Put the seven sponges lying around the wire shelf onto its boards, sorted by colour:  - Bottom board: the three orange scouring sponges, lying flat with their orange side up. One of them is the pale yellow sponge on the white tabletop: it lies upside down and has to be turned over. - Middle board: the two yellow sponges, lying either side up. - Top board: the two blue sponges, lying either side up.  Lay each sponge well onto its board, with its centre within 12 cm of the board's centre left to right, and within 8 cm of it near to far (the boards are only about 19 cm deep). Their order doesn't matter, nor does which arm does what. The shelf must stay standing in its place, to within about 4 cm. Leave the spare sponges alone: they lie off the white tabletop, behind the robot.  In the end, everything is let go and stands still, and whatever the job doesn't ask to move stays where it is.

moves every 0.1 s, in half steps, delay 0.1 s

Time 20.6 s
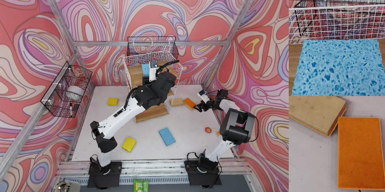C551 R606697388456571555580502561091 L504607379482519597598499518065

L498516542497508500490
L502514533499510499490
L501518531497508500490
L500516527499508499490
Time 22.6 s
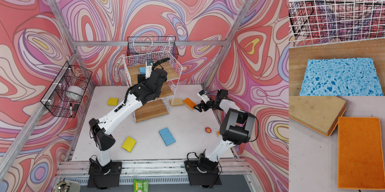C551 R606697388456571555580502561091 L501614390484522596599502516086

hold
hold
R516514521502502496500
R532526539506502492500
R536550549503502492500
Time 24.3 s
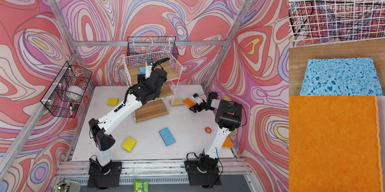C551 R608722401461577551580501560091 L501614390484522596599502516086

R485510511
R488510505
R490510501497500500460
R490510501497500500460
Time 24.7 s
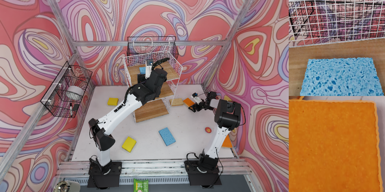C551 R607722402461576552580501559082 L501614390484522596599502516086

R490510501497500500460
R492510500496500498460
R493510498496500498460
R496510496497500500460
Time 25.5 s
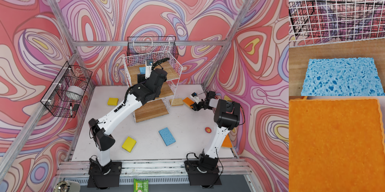C551 R606722403461577551581501559057 L501614389484522596599502516086

R506426489500500500490
R506416489
R506420495506498497490
R507430499509498498490
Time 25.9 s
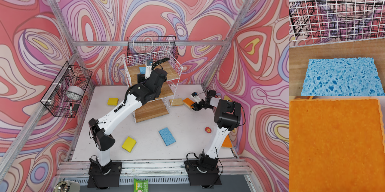C551 R606719401461579547581505559057 L501614389484522596599502516086

R507444502509498498490
R506450500509498498490
R507450502511498498490
R507448505511498498490
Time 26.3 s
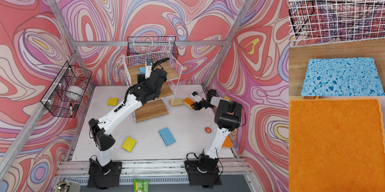C551 R606718400461579546580505559057 L501614389484522596599502516086

R507452507511498498490
R507468505507500499490
R504486502
hold
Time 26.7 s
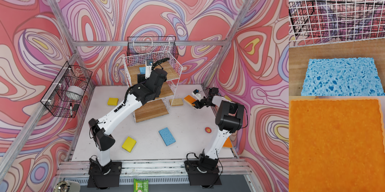C551 R607711401462578550580501560057 L501614389484522596599502516086

R497502500
R497502500
hold
hold
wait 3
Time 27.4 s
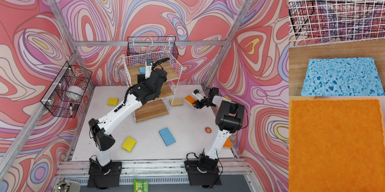C551 R607711401462578550580501560057 L501614389484522596599502516086

R491490487503502500490 L502486485503498495500
R483480472506506500490 L505472466506496492500
R470474449506508500490 L508464449506496492500
R461466438507510499490 L510456437506498489500
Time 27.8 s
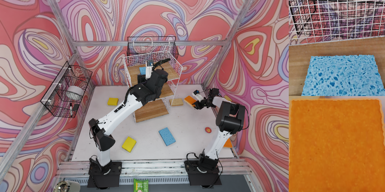C551 R606710397462577550581502559057 L501614387483522596599503517086

R459470440506510497490 L503446438508496488500
R455480438503510497490 L502450434508498488505
R457492437502512496490 L507456427505502490505
R458500433499514496490 L516468422503506492500
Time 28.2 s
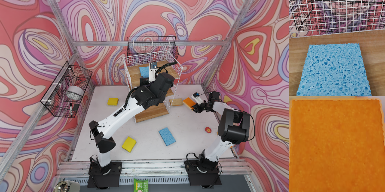C551 R598704386462575554582501557057 L505611378485522596599502515089

R476504455499514496490 L507468442503504492500
R475504458500514494490 L486470443502506493500
R471508453500516494490 L471468438500508494500
R458512435499516496490 L463470426497512497500
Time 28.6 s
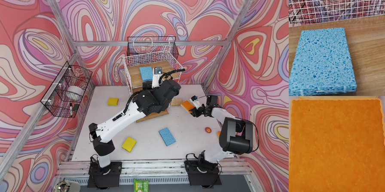C551 R592703376464575555584501554057 L509610368490524597600503509090

R473508457500514494490 L475472442499510496500
R474506465503516495490 L464484454496510496500
R467512463504518496490 L454498464492512500500
R456516448504518496490 L445502460489514502500
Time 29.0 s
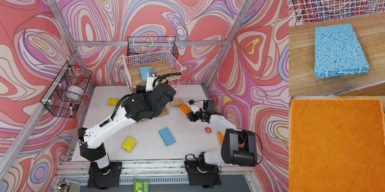C551 R584703367465575556586501552057 L503607359496526596600504504090

R449508455509518498490 L437492465489516497500
R447502467513522499490 L435488472490518495500
R446502476513522499490 L439494483489518497500
R443500487514524504490 L445498493490516498500
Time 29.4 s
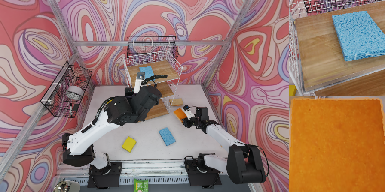C551 R572703357465573559586500551056 L491606353501531595600504498090

R442496498518524505490 L455500498490518498500
R437492505521524508490 L459502502490518498500
R460490512521524508490 L477500502493518498500
R458486525522524510490 L477496504496516496500
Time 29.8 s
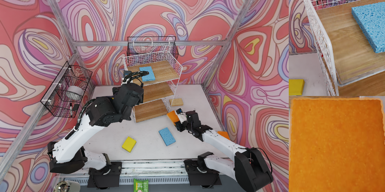C551 R559704353464570562586500550056 L480607353504536593600504494090

R450484534523524511490 L477498507496516496500
R430486536523520511490 L467496514497514494500
R444486534521520511490 L478488512499514493500
R447480545525522513490 L484484515503516492500
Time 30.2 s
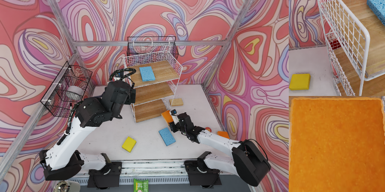C551 R549705353463566566588500548056 L472609354505541591600505492090

R439472558529524514490 L486484520503516492500
R423472564532524517490 L479486527506514492500
R443470554527520516490 L495480521508514490500
R451474560527522516490 L500478527510516491500
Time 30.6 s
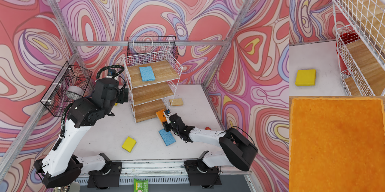C551 R538707356464562570589500546056 L464611356506545589600504491090

R450482567528522513490 L498478537510514491500
R441494569525522510490 L488480546510512491500
R439502573522520510490 L490482552512512492500
R446496581522520510490 L496482555513514491500
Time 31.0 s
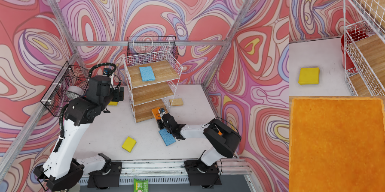C551 R529710363466557575591499542056 L458614359507547588600503491090

R452496584522520510490 L500482557515516492500
R456494585522520510490 L500482559515514492500
R460494587519518510490 L502482560513514494500
R469492579516516509490 L505480557514514495500
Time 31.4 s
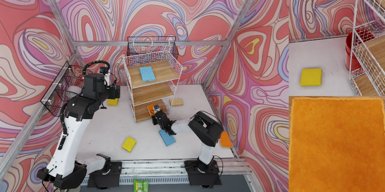C551 R520712374468553579592499538056 L453617365508549587600502490090

R475492577515516508490 L507480553514514495500
R486498571511516506490 L509476546517512495500
R488504565510514505490 L511474542517512495500
R496508549507512502490 L511470539517510495500
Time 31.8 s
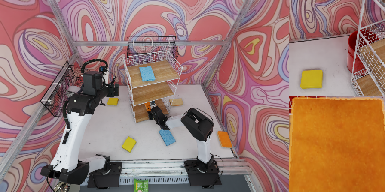C551 R513712385468549582593501536056 L451619370509550586599501489090

R499512538506510500490 L509470537517508495500
R501514534504510499490 L508470536516508497500
R501516531504510499490 L508470533516508497500
R504518529504508499490 L508470533516508497500
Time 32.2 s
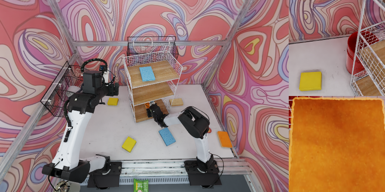C551 R511712390469547583594501534056 L451620371511550586599500487090

R506518524504508499490 L510468532517508495500
R506520522503508497490 L507468532517506495500
R504518523504508499490 L504470531516506497500
R503518521504508499490 L504474531516506497500
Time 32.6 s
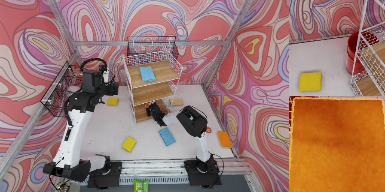C551 R511714393470547583594501533056 L450620373511550586599500487090

R506516516504508499490 L505474530516506497500
R509514513504508499490 L508470527517506498500
R508508512504508499525 L510468526517506498500
R508508512504508499525 L510466526517506498500
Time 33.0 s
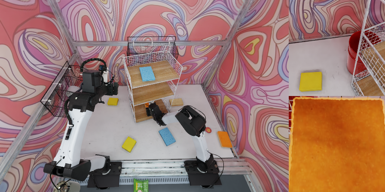C551 R511715394470548583594501533057 L450621373511550586599500487090

R507508510504508499522 L510468526516506497500
R508510509504508499500 L509470522514504498500
R510510508504506499500 L506472516514504498500
R507500507506506500500 L504474510511502498500
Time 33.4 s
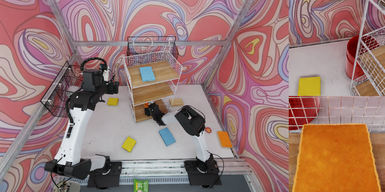C551 R511717394471548583595501533080 L450620376513548587599500485090

R504492507504504502500 L501478504509502498500
R503492506 L500488500
R503494503 L499492499
R501496501 L500494497
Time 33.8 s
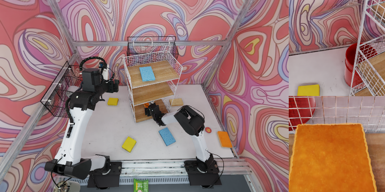C551 R511717395473547584595500531080 L451618377514544588599499484090

L500496497
L500496497
hold
hold
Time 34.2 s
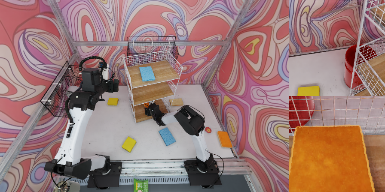C551 R511716395473547584595500530080 L451617377515544589599499484090

hold
L499504499
hold
R507490481500502500500 L499504499
R513482464 L499504499
R522470437501504501500 L499504499
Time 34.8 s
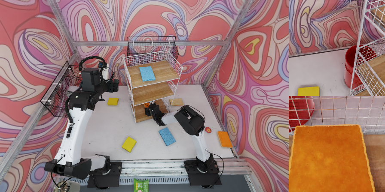C551 R512717395474547584595500530080 L451617377515543589599499484090

R521448425504504504500
R508442437508502506500
R506444435507502507511
R514458431505502506511
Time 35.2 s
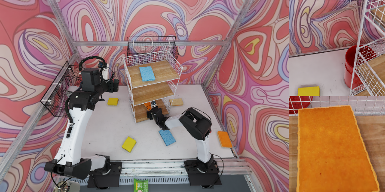C551 R516713385474547584596499529082 L451617377515543589599499484090

R520468423504504504506
R517466417503502506500
R517464417503502506500
R520466412
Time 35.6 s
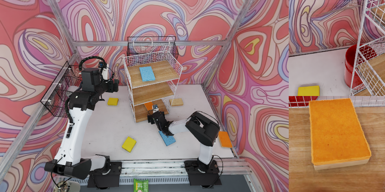C551 R518708373473546585595500530091 L451617377515544589599499484090

R519476434500502503500
R525488432494502500500
R531496427492500497500
R537498410489500494500
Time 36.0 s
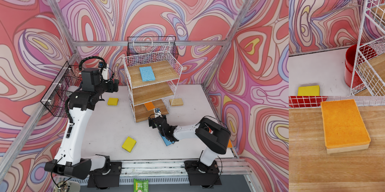C551 R520703363471544585595503531091 L451617377514544589599499484090

R528500426490500495500
R532504428489500494500
R542514424486500491500
R550516409484498488500
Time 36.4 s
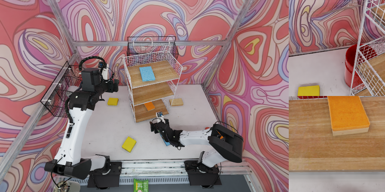C551 R522700352468546583594505533091 L451617377514544589599499484090

R541514426485498489500
R546518429486500488500
R555526424484500485500
R562528410481496482500
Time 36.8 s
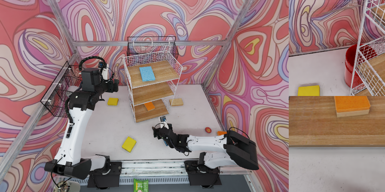C551 R526698340466550580593507536091 L451617377514544589599499484090

R553524431485498484500
R559528434484500482500
R568536429483498478500
R572534422483496478500
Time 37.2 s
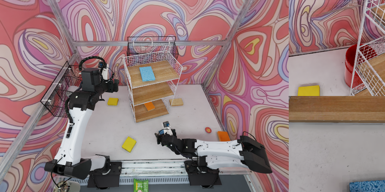C551 R530698329463555575591508540091 L451617377514544589599499484090

R564528445488500481500
R563532457490502480500
R562536461491502475500
R559530461493500477500
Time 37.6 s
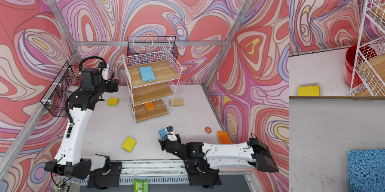C551 R535698320461561570590509542091 L451617377514544589599499484090

R556526466494500481500
R552522477497502481500
R546520483498502483500
R545522487500500482500
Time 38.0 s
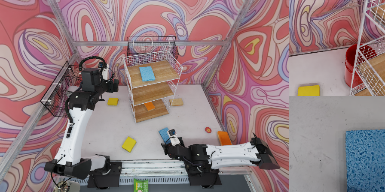C551 R539699315461564566589508544091 L451617377514544589599499484090

R543520488501500480500
R543518488501498480500
R543520488501498480500
R540518491502500482500
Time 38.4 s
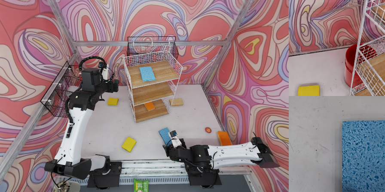C551 R541700313462566565589506545091 L451617377514544589599499484090

R533516495502500485500
R531516499502502485500
R528514502504502486500
R527514503505502488500
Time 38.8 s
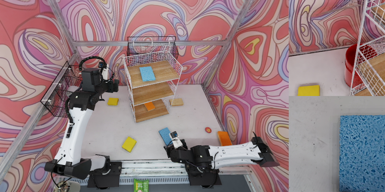C551 R543700311463568564589505546091 L451617377515544589599499484090

R525512501505502488500
R523510501503502489500
R515508502503502492500
R510506502
